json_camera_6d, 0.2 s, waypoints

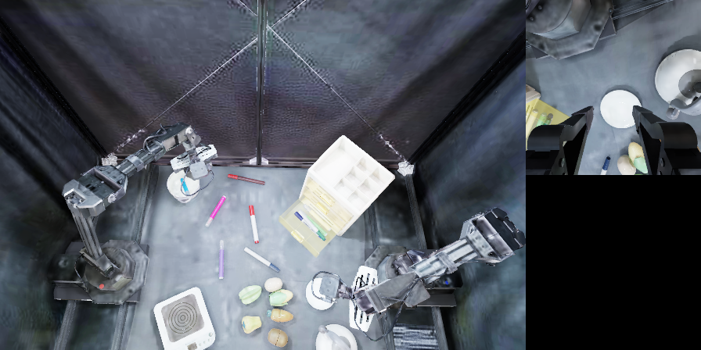R 266 342 888, 8 34 94, -28 91 -30, 41. L -221 1 1129, 10 65 76, 90 -38 20, 42. Camera 1134, 3 -44 -90
{"right": {"position": [0.266, 0.342, 0.888], "rotation": [0.956, 0.242, -0.166, -0.283, 0.910, -0.304], "gripper": 0.041}, "left": {"position": [-0.221, 0.001, 1.129], "rotation": [-0.418, -0.661, 0.623, 0.903, -0.380, 0.203], "gripper": 0.042}}

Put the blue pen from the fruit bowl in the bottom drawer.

{"right": {"position": [0.266, 0.342, 0.888], "rotation": [0.955, 0.244, -0.167, -0.285, 0.909, -0.304], "gripper": 0.042}, "left": {"position": [-0.257, 0.001, 1.134], "rotation": [-0.422, -0.660, 0.622, 0.901, -0.382, 0.205], "gripper": 0.042}}
